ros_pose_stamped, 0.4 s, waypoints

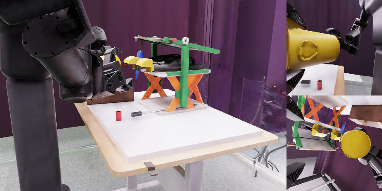R 284 -107 224, 63 76 16, -34 8 94, 94. L 273 63 199, 0 -99 -13, -3 13 -99, 92. Camera 0 -954 336, 37 90 -24, 92 -38 0
right_pose: {position: {x: 0.2845, y: -0.1066, z: 0.2244}, orientation: {x: 0.121, y: 0.636, z: 0.667, w: 0.369}}
right_gripper: {position: 0.0944}
left_pose: {position: {x: 0.2726, y: 0.0633, z: 0.1993}, orientation: {x: 0.011, y: -0.750, z: 0.661, w: 0.008}}
left_gripper: {position: 0.0922}

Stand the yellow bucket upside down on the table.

right_pose: {position: {x: 0.2432, y: -0.1315, z: 0.1788}, orientation: {x: 0.104, y: 0.676, z: 0.633, w: 0.362}}
left_pose: {position: {x: 0.2820, y: 0.0033, z: 0.1754}, orientation: {x: 0.091, y: -0.724, z: 0.683, w: -0.027}}
left_gripper: {position: 0.0517}
